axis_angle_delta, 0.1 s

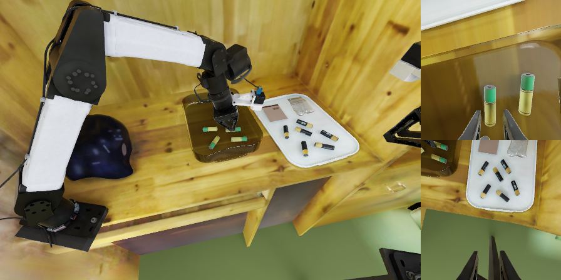R 177 -269 197, 43 25 -87, 50 -87 0, 26. L 338 28 33, 3 -26 -97, -99 -17 2, 27. Camera -77 -5 439, 64 17 -75, 17 -98 -7

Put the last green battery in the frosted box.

right position: 0.0 0.0 0.0; gripper: 2.7
left position: -0.1 0.5 4.5; rotation: -0.66 -0.75 0.04 1.0; gripper: 2.7
